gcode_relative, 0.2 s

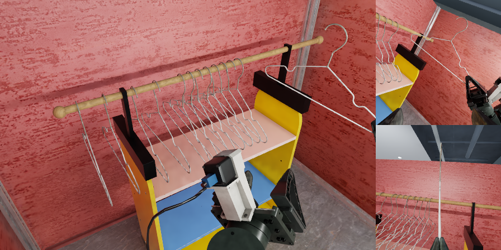R 221 -185 624, 83 19 53, 15 -98 12, 2. L 215 105 632, 55 -82 17, -76 -41 50, 70. Camera -2 351 952, 73 -37 -57, -47 -88 -3

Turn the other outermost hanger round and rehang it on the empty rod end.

T1 G91 G1 X-5.5 Y6.4 Z6.3 A-11.2 B-10.0 C0.1 S0.0
T2 G91 G1 X0.0 Y0.0 Z0.0 A0.0 B0.0 C0.0 S70.5
